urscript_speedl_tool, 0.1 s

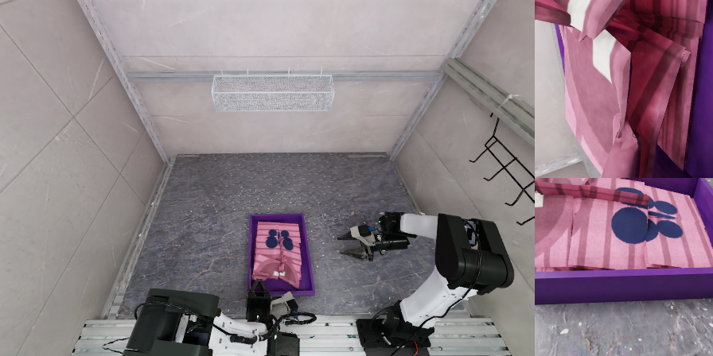R 257 721 296, -94 33 4, 4 -1 100, 47. L -27 739 182, -1 40 92, -9 91 -40, 9. Camera 801, 0 77 64, 100 0 0

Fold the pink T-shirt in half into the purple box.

speedl(in_tool([0.000, 0.000, 0.000, 0.00, 0.00, 0.00]), a=5) # right
rq_move(124) # right
speedl(in_tool([0.005, -0.004, -0.001, 0.00, 0.00, 0.00]), a=5) # left
rq_move(241) # left
